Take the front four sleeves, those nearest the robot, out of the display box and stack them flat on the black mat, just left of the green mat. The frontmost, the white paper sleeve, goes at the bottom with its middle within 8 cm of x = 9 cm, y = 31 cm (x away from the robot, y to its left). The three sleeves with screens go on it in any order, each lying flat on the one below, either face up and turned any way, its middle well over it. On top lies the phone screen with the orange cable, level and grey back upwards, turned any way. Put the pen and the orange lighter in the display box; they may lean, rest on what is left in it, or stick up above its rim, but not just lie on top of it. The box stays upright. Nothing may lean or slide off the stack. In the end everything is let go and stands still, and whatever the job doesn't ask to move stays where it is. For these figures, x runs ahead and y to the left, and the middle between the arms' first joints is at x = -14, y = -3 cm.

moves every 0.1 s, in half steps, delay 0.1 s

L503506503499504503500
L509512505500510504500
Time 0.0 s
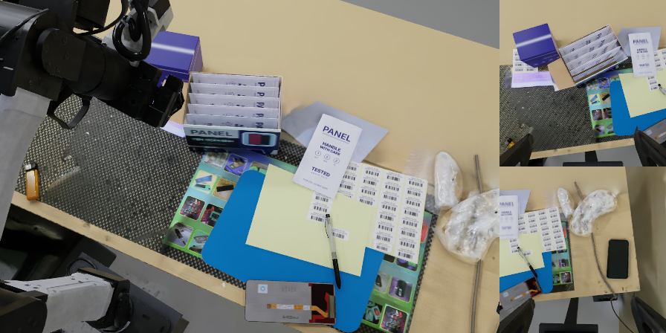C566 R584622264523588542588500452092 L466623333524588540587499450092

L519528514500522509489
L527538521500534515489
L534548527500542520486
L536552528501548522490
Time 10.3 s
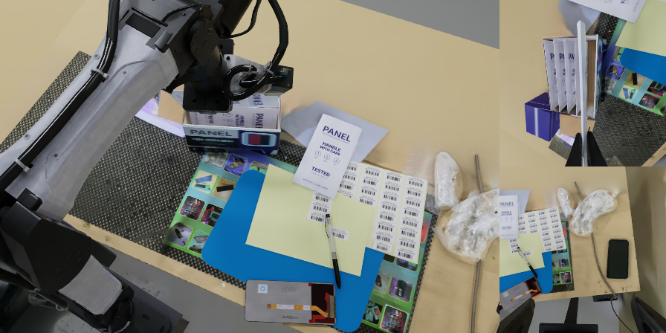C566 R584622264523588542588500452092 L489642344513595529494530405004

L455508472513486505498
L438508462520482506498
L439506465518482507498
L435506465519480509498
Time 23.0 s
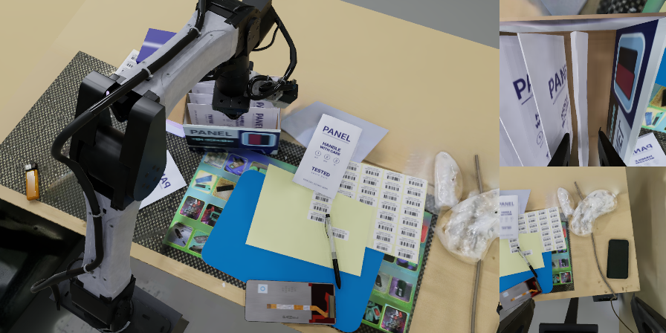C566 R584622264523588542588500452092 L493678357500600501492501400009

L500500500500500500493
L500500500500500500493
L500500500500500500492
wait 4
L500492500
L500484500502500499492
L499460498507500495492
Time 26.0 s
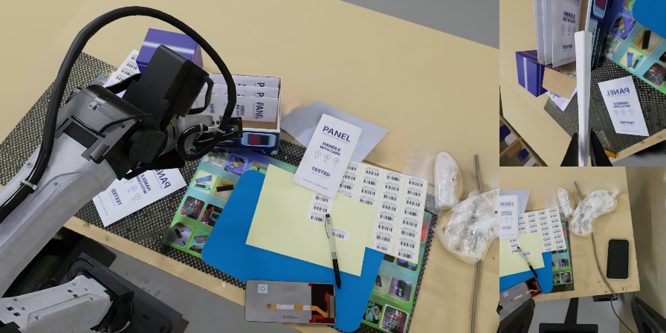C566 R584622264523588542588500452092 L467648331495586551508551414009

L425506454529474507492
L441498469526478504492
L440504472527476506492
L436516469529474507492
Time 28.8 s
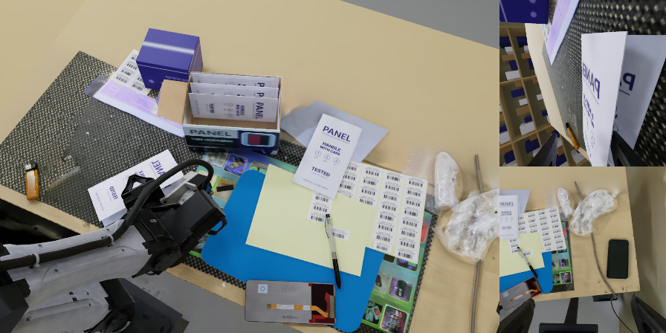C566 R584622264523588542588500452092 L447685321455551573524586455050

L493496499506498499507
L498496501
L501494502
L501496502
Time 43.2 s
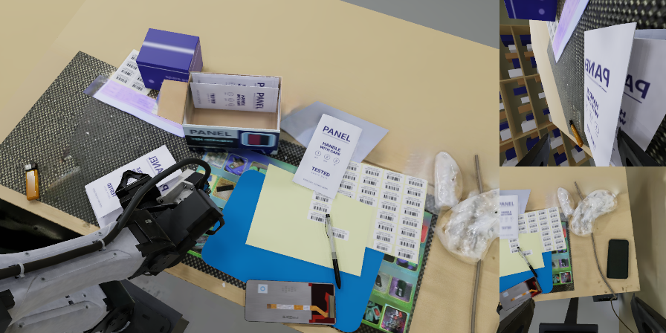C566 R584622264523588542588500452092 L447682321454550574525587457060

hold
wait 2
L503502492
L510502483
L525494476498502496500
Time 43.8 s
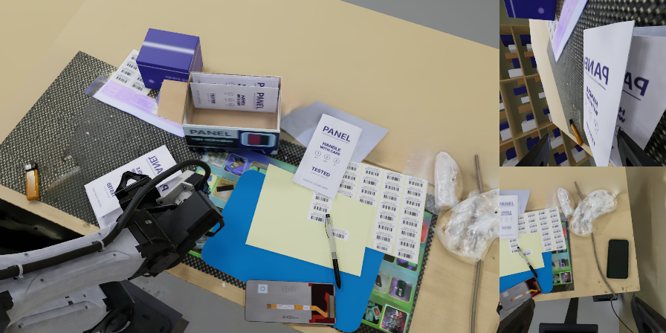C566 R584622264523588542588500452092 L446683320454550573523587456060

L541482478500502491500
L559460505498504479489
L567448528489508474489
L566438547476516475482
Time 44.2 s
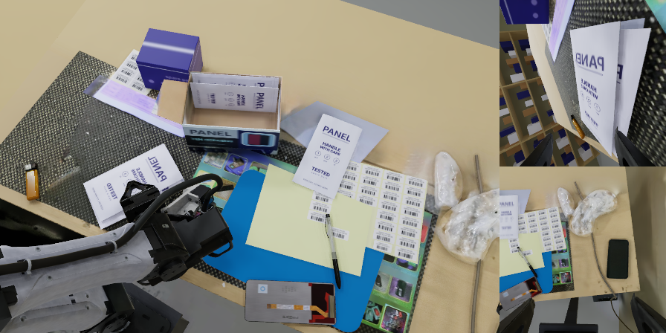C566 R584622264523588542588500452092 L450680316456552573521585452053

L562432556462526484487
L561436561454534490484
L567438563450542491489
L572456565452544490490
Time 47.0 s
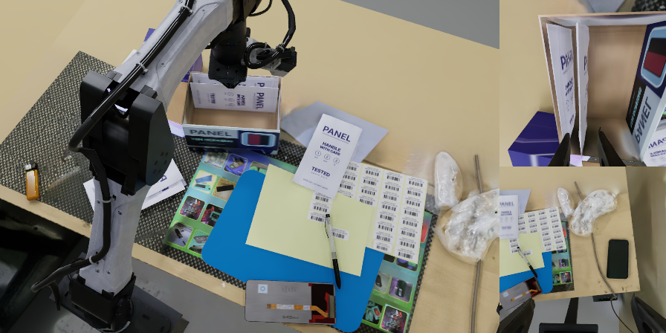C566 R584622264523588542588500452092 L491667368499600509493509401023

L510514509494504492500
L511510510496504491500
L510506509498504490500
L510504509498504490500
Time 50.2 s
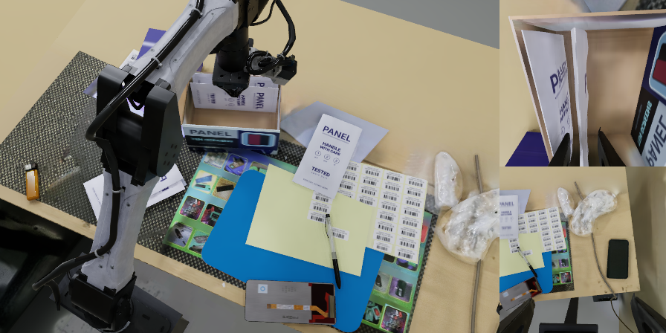C566 R584622264523588542588500452092 L493677369501600500490501400023

L499504503
hold
L501496502
L501494502
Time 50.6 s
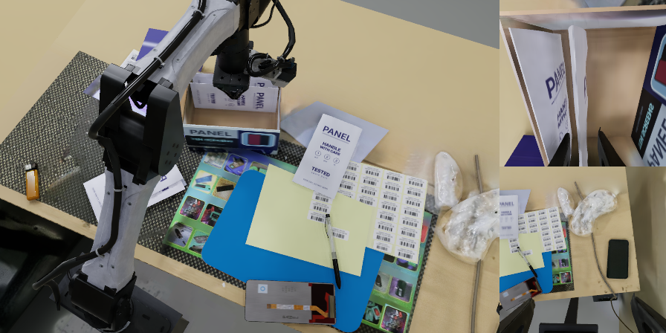C566 R584622264523588542588500452092 L493679369500600499491499400023

L501494502
L501494502
L501494502
L501496502
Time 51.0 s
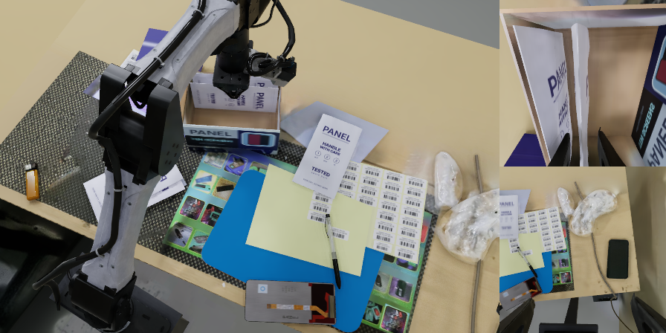C566 R584622264523588542588500452092 L493678370500600500491500400023

L502496499
hold
L502498499500500500477
L502498499500500500477
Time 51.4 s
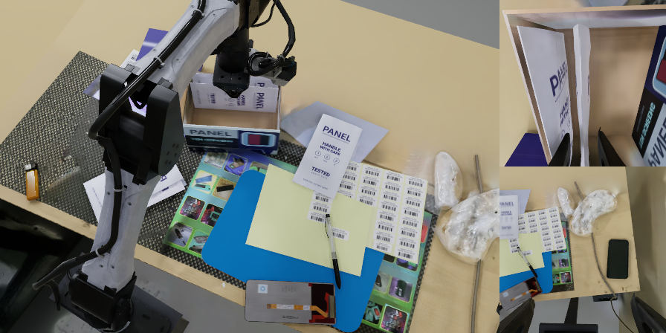C566 R584622264523588542588500452092 L493678370500600500491500400009

L500498500500502500493
L500500500500502500493
L502500499500502500492
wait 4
L500492500502500499492
L500484500
L499464498507498495492
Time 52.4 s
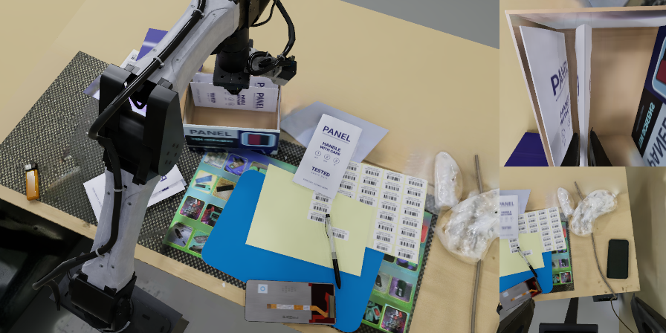C566 R584622264523588542588500452092 L493678370500600500492500400009

L500444500512498493492
L500418496518498490492
L499392492521498489492
L496374486524498485492
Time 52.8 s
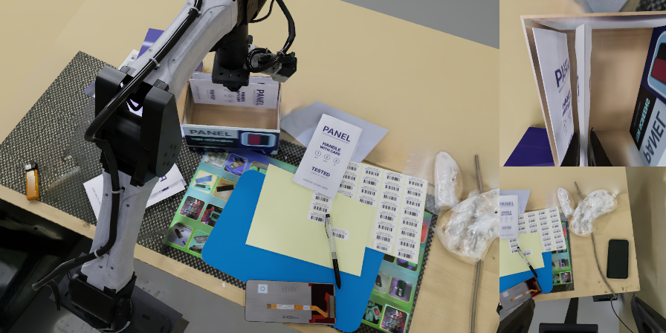C566 R584622264523588542588500452092 L493671370502600505492505400009

L494372485524498485492
L495374478527498486492
L494376472529498485492
L489398450532494488492
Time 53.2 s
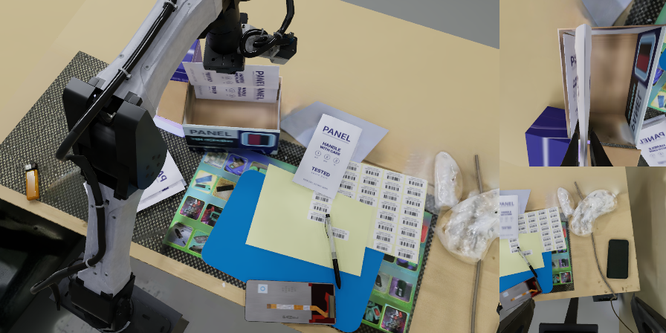C566 R584622264523588542588500452092 L492656368507599515492516402009

L482426429532492493492
L482456429524492496492
L468480431520488500492
L453498433521482504492
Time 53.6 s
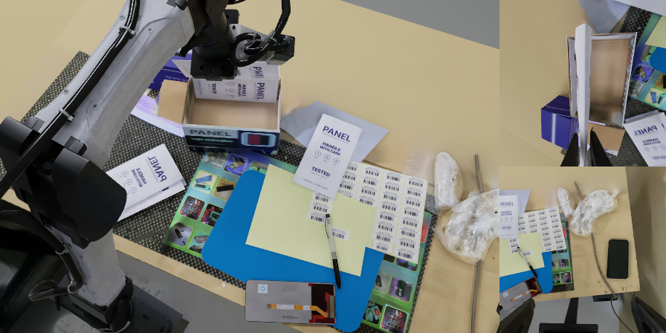C566 R584622264523588542588500452092 L490643358512594533494534406009

L445506430520480506492
L437504431522478506492
L432504438522476506492
L426510441521474508492
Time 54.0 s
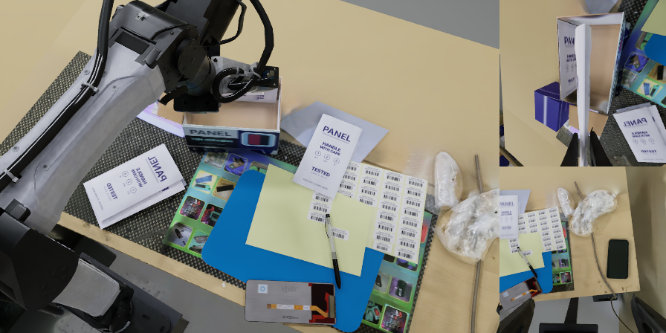C566 R584622264523588542588500452092 L482644348507590542499542409009

L446510460516480506492
L446512460516478506492
L441516456518478505492
L430518443520476506492
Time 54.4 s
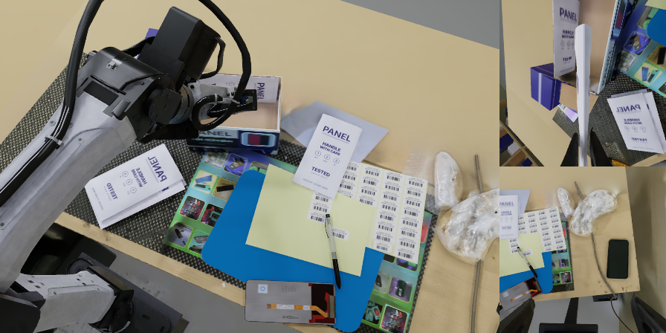C566 R584622264523588542588500452092 L473646340500587550505550413009

L446508460519480503492
L446508462519480505492
L442516458518478507492
L430522445519476509492
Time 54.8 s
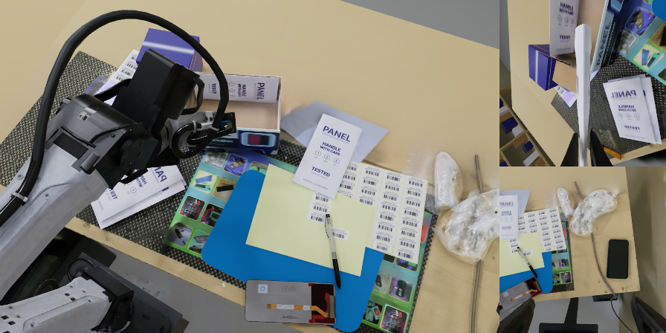C566 R584622264523588542588500452092 L464647332493582557510558419009

L445514463518478505492
L443518464518476505492
L438528457518474507492
L433532451521474508492
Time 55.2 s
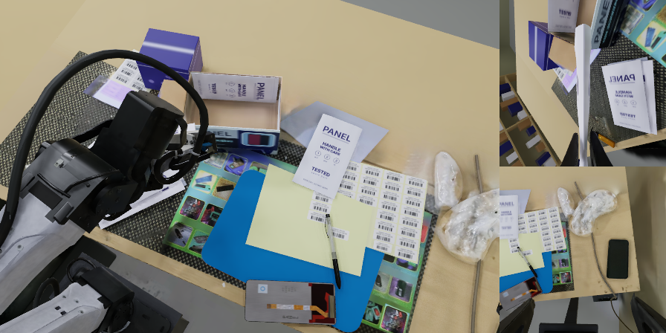C566 R584622264523588542588500452092 L456649325486576564515565426009

L440548463526470509492
L449568479529466511492
L460562489526468509492
L470564500526468509492
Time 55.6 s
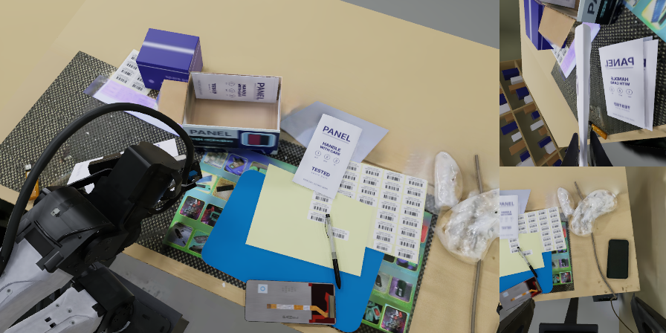C566 R584622264523588542588500452092 L448659318474567569519574435009

L479566511529470507492
L481572511527470508492
L478560505521474508492
L479546502520478506492
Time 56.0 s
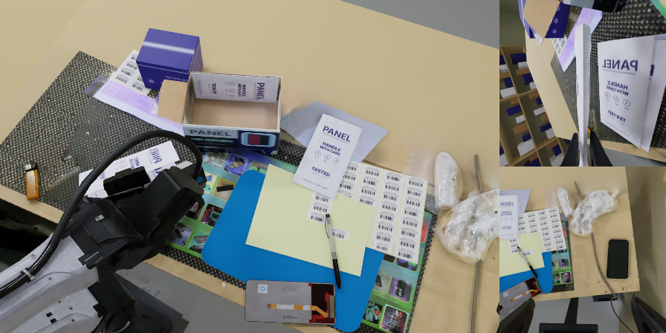C566 R584622264523588542588500452092 L448668320466560573522580444009

L484538503519482505492
L483536501517484504492
L482532499513486505492
L483526496512488503492
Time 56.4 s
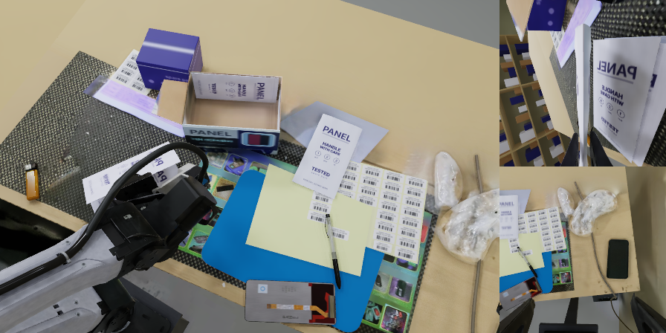C566 R584622264523588542588500452092 L448675321459555573524584451009

L486522497512490503492
L486520497512492503492
L485520496511492504492
L482520495508494503492
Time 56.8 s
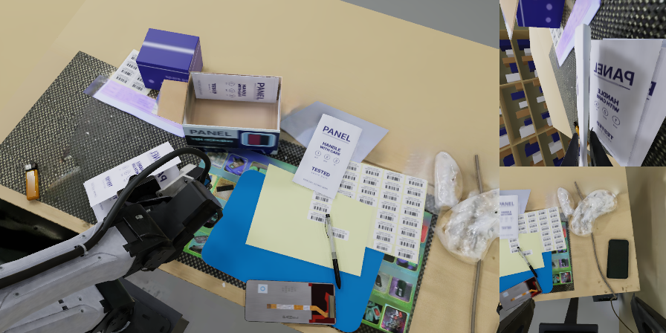C566 R584622264523588542588500452092 L448678322457552574525585454009

L484518494508494503492
L484512494506494504492
L484508494506494504492
L485504496505496502540
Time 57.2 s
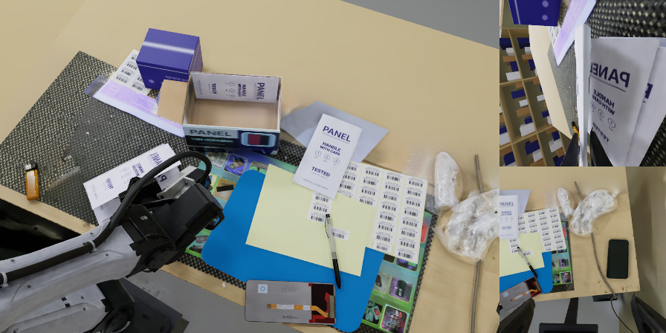C566 R584622264523588542588500452092 L448680322456552573525585455009

L487504495505496502540
L487504495505496502538
L487504495505496502514
L492502497504498500506
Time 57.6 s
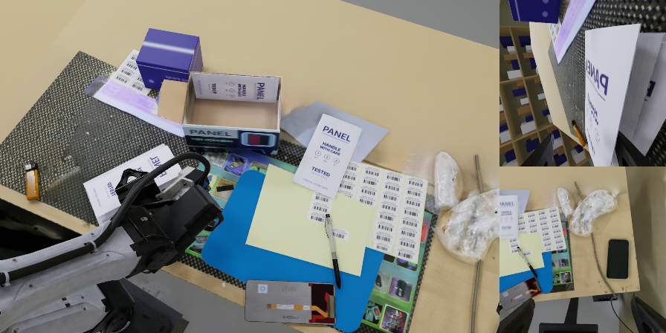C566 R584622264523588542588500452092 L447680321455551574525586456057

hold
hold
hold
hold
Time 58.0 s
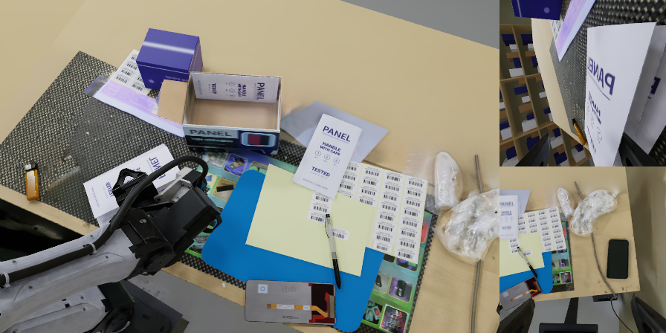C566 R584622264523588542588500452092 L446680321454549574525587458060

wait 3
L507500491
L514500481
L528496468498502501500
L545488463500502496500
L568476475500510489500
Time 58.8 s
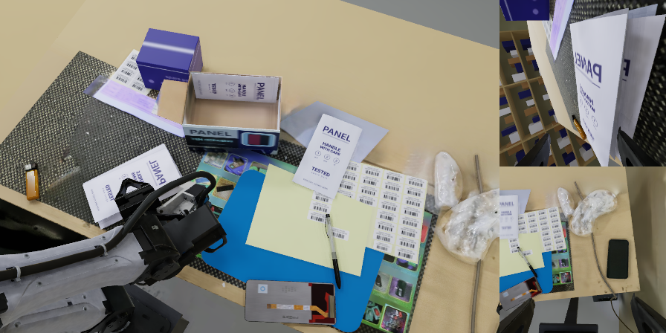C566 R584622264523588542588500452092 L447682316454550574516586451060

L578476484498516486500
L581478486487524490493
L579484485477530501493
L579484485471536508492
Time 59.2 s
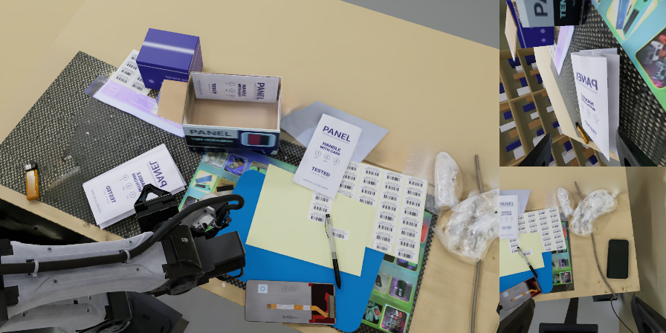C566 R584622264523588542588500452092 L460678312467553578511584448054

L578486484467542514500
L577484482467544519494
L579484481465546520500
L581482480465548520494
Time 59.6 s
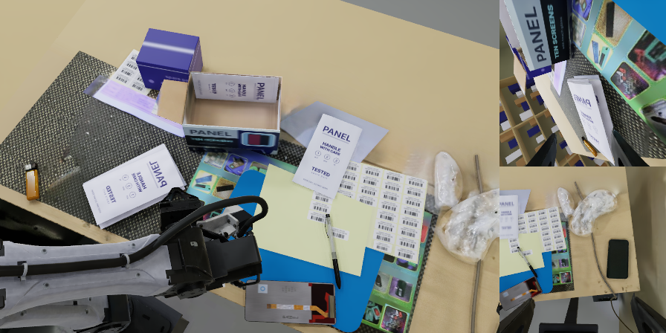C566 R584622264523588542588500452092 L471675310479561576495577437047

L580486478466550521500
L582486477464552522495
L581488476464552522500
L583490475463554520495
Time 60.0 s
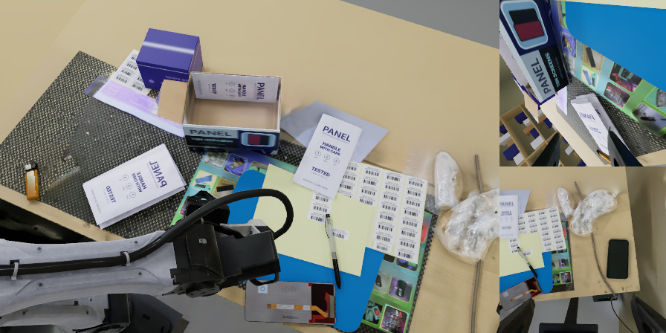C566 R584622264523588542588500452092 L481673308489569571476568430041

L583494475465554520500
L585502474465554520500
L587506473465554520500
L587512473464556518500
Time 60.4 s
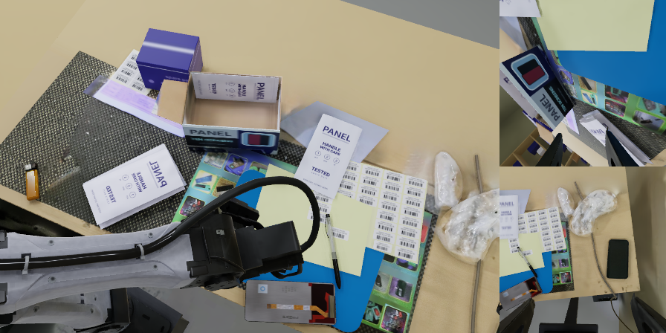C566 R584622264523588542588500452092 L493672305498580560451551430037

L587512473465556515500
L586512471465556515500
L585512474465554515500
L585512474464554513500
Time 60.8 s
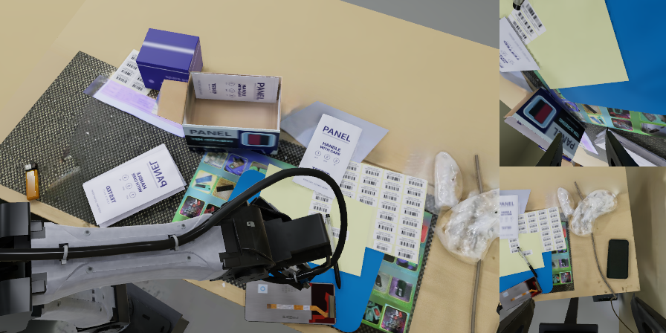C566 R584622264523588542588500452092 L504675302503587549432538437037

L585512474464552513500
L582510473464554513500
L580512474463554514500
L578512473463554514500
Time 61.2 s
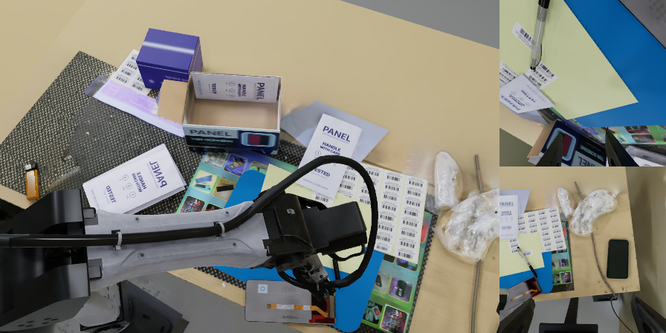C566 R584622264523588542588500452092 L516677299506593535417524451037

L579512472462554512500
L579512472464554512500
L579512472464552512500
L574516474465550509500
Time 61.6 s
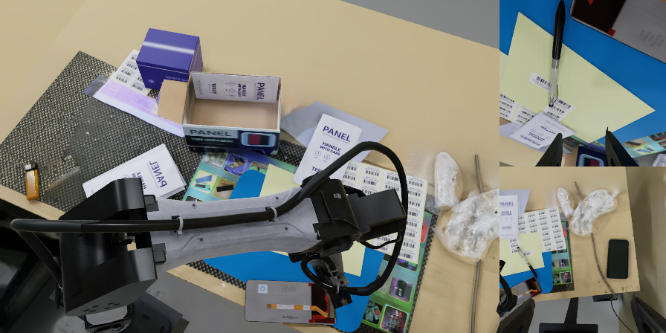C566 R584622264523588542588500452092 L529679296503598518404508472037

L567518478466544508500
L548514481471534504500
L535518485478524501500
L523520488482518499500
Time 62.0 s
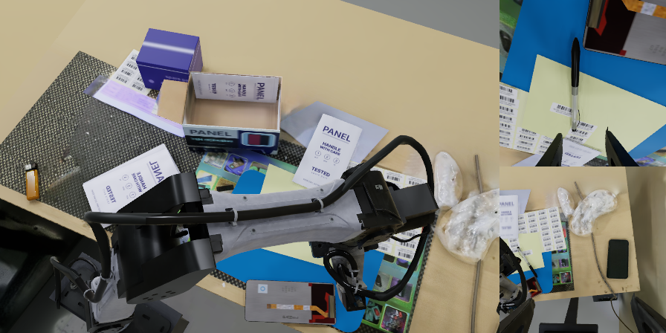C566 R584622264523588542588500452092 L536682294500600508401502487037

L518522492485514500500
L517522493485510500500
L517518495487508499500
L518518496488506497500
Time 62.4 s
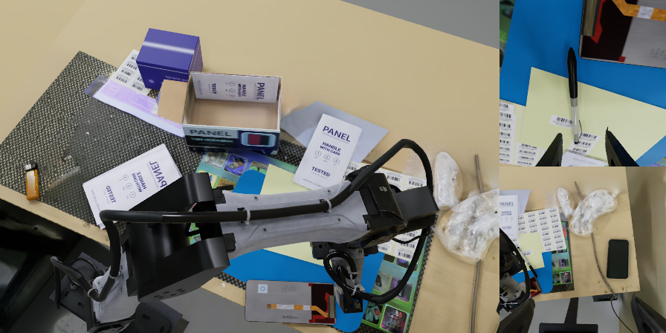C566 R584622264523588542588500452092 L536685293498600505400498493037

L519518498489504496500
L514520498488504497500
L509518496488504498500
L505516496489504500500
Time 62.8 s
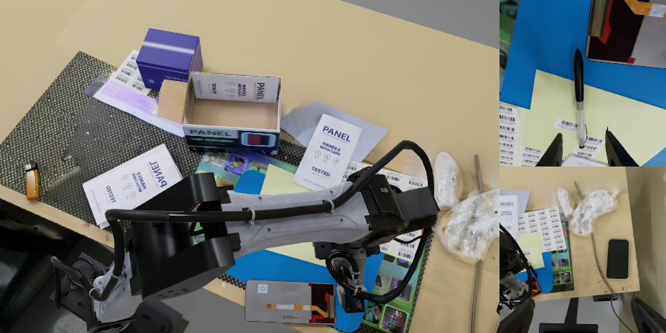C566 R584622264523588542588500452092 L539686293500600505400501493037

L502516495487502501500
L502516495488502503500
L502516495488502503500
L502514495490502502500
L505508496491502500500
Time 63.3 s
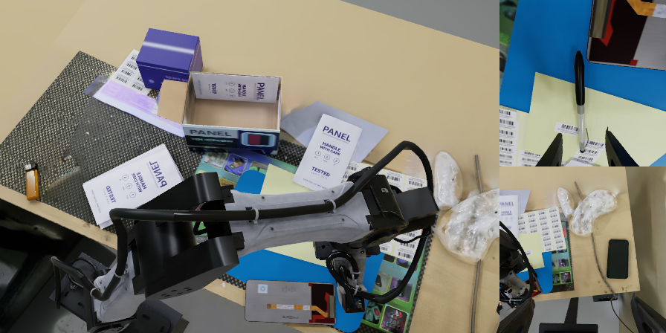C566 R584622264523588542588500452092 L538688293499600503400499494037

L506500498495502498500
L506496499
L504496500
L505496502
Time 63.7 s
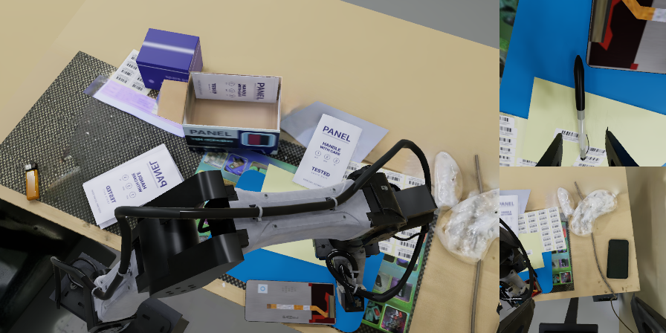C566 R584622264523588542588500452092 L539689292500600500400500495037

hold
hold
hold
hold
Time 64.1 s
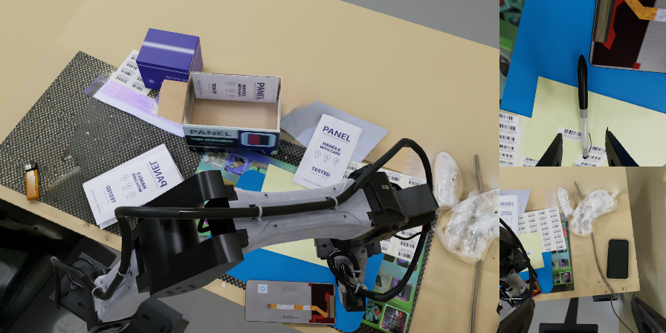C566 R584622264523588542588500452092 L539688292500600500400500495037

hold
L500510500
L500518500
L496520500
L493524499
L488528497
L485532496499500507500
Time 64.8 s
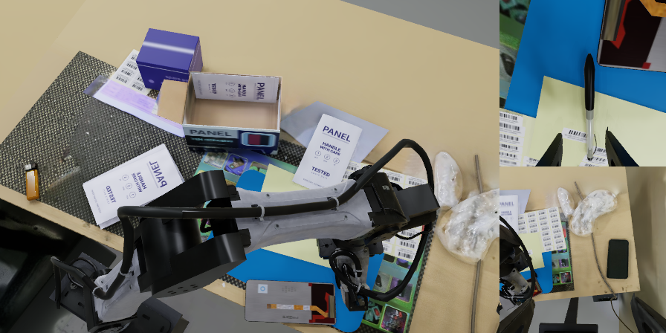C566 R584622264523588542588500452092 L541689293502600501400502495037

L481530495499500507500
L481532495499500507500
L481532495499500507500
L481528495499500507500
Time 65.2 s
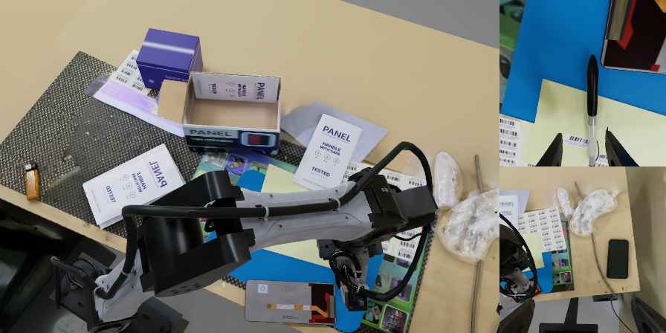C566 R584622264523588542588500452092 L541692293502600501400503495037

L481524495499500507500
L481518495499500507500
L481518495499500507500
L482518495499500507500
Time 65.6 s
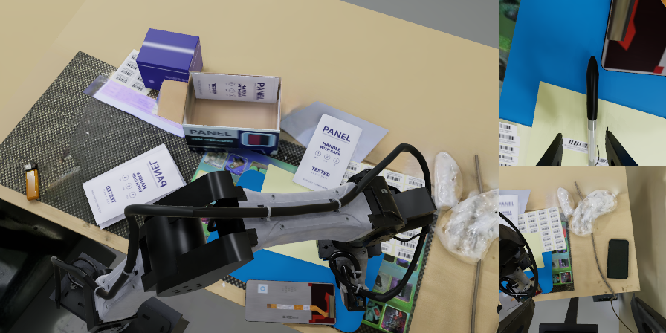C566 R584622264523588542588500452092 L541693293501600500400501495037

L486514497
L490508498
L496504500
hold
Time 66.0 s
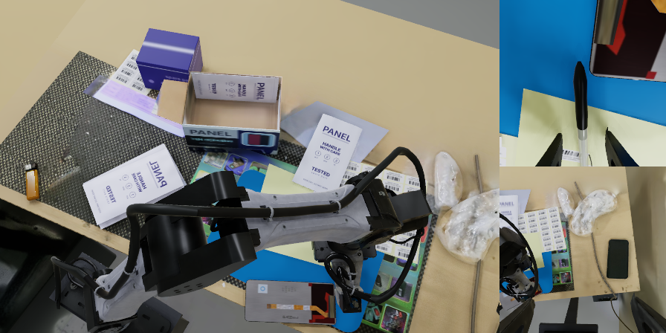C566 R584622264523588542588500452092 L539695292499600500400499495037

hold
L500498500502500499463
L500500500502500499464
L500498500500500500488
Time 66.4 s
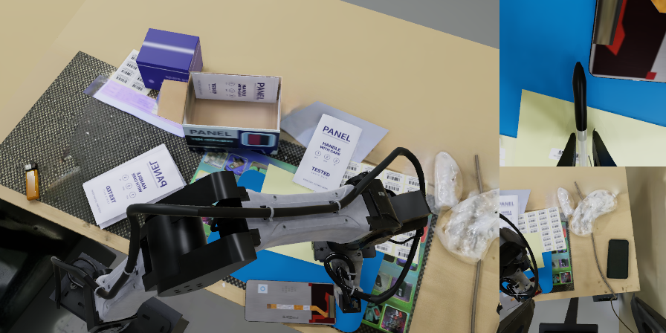C566 R584622264523588542588500452092 L539695292499600500400499495009

L500498500500500500493
L500498500500500500493
L500498500500500500493
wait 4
L501484502
L501470502
L497442512501490497492
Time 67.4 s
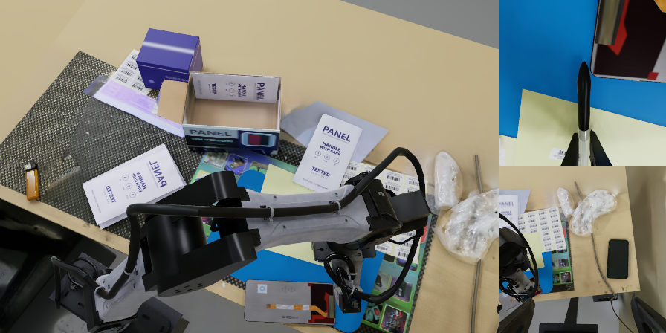C566 R584622264523588542588500452092 L538695292497600499400497495009

L500414524501482493492
L497396543501468487492
L494388555501458482492
L489388559500450480492
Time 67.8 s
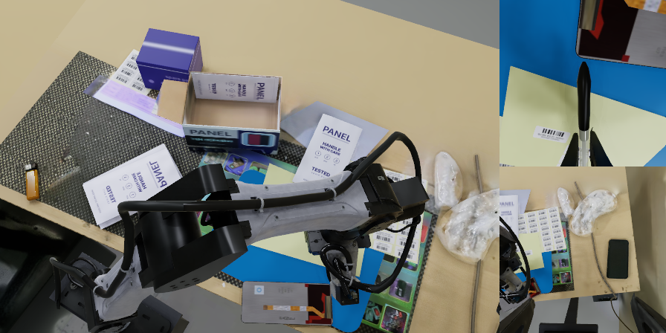C566 R584622264523588542588500452092 L533688296493600498401493486009

L486392558498448481492
L482398554497446484492
L482398554497446484492
L481408556496446482492
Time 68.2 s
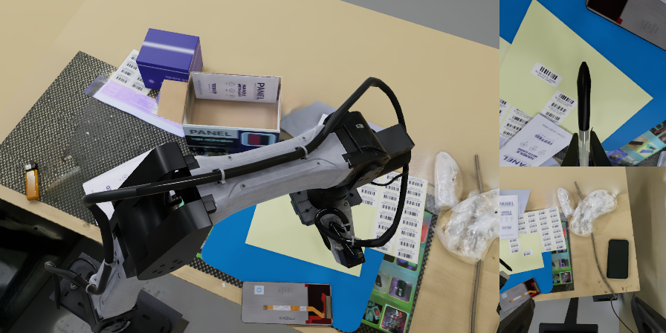C566 R584622264523588542588500452092 L527674307495600495409494458009

L478416560498446481492
L487434541499462483492
L483448542501464482492
L478456549502462484492
